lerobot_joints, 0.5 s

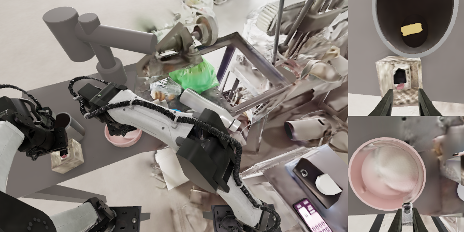R joints 57 130 119 -66 12 36, 297 172 109, 29 7 -95, 34 -94 4, 15. L joints 38 79 55 -48 -2 18, 226 406 110, 22 21 -95, 35 -93 -12, 35. Camera 22 1 623, 53 0 -85, -1 -100 -1
{"right_j1.pos": 57.1, "right_j2.pos": 129.9, "right_j3.pos": 118.7, "right_j4.pos": -66.3, "right_j5.pos": 11.9, "right_j6.pos": 35.6, "right_grip.pos": 16, "left_j1.pos": 37.5, "left_j2.pos": 78.7, "left_j3.pos": 54.7, "left_j4.pos": -48.4, "left_j5.pos": -1.6, "left_j6.pos": 18.5, "left_grip.pos": 37}

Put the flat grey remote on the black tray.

{"right_j1.pos": 52.1, "right_j2.pos": 109.9, "right_j3.pos": 94.1, "right_j4.pos": -57.5, "right_j5.pos": 9.7, "right_j6.pos": 29.6, "right_grip.pos": 11, "left_j1.pos": 36.3, "left_j2.pos": 77.8, "left_j3.pos": 57.1, "left_j4.pos": -51.4, "left_j5.pos": -2.9, "left_j6.pos": 17.0, "left_grip.pos": 36}
